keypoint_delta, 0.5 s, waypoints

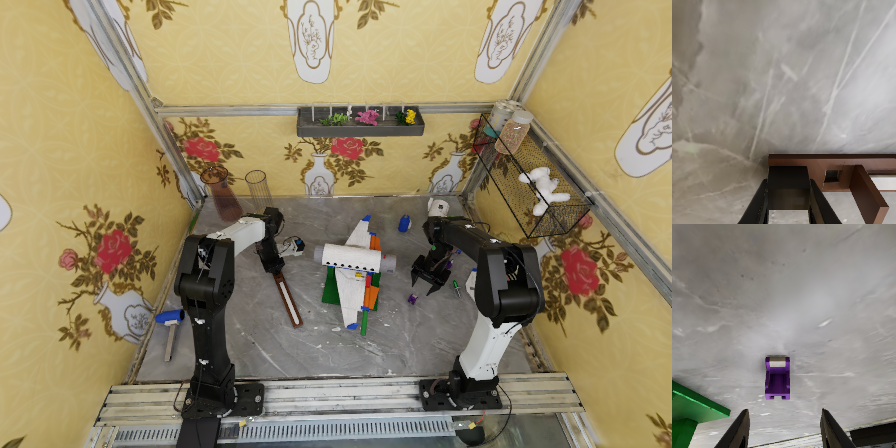R 266 785 396, -18 95 -23, 79 0 -62, 47. L -212 822 487, 3 100 0, 45 -1 -90, 25. Camera 849, 0 77 64, 100 0 0

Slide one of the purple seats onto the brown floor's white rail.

R501497515486494485494493481 L500500500494500513506500487
